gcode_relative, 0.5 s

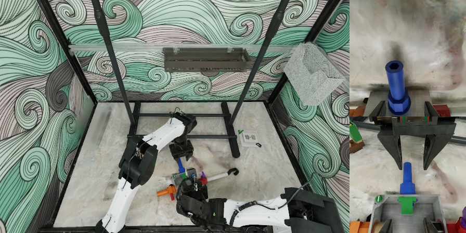R 200 7 92, 83 22 -52, 25 -97 0, 31. L 313 27 61, -24 -9 -97, 26 -96 3, 41. Camera -52 74 844, 63 -1 -78, -1 -100 1

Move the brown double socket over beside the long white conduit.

T1 G91 G1 X-11.0 Y-52.5 Z2.1 A6.7 B6.6 C-8.5 S31.7
T2 G91 G1 X19.7 Y40.2 Z3.2 A9.2 B-4.8 C4.8 S52.5
